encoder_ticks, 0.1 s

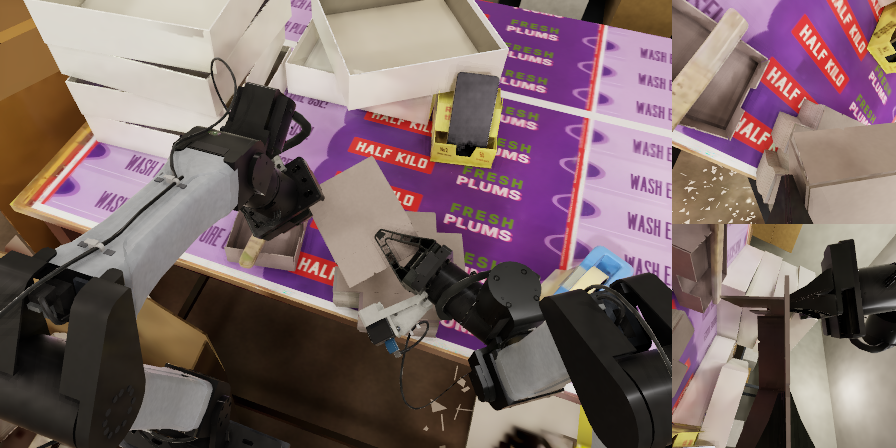R joints 35 109 29 85 -34 -110, 291 87 164, 36 93 7, -38 8 92, 1. L joints 2 72 54 -43 11 -45, 304 207 148, 47 -18 -86, 58 -68 46, 0. Camera -118 1 764, 55 21 -81, 35 -94 0
2444,3285,2377,3012,1665,800,1,2069,2868,2659,1556,2177,1540,0

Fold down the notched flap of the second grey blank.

2444,3285,2377,3012,1665,800,0,2078,2854,2641,1564,2194,1554,0
